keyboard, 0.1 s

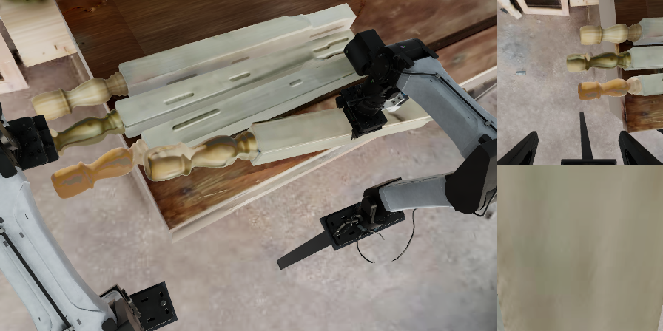R 375 759 430, 4 100 -2, 38 -3 -92, 56. L -247 592 244, -17 90 41, 91 -1 40, 79. Camera 896, 17 91 38, 98 -18 0

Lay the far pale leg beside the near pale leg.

R> a24 f6 w2 q2 l1 x40 L> x1
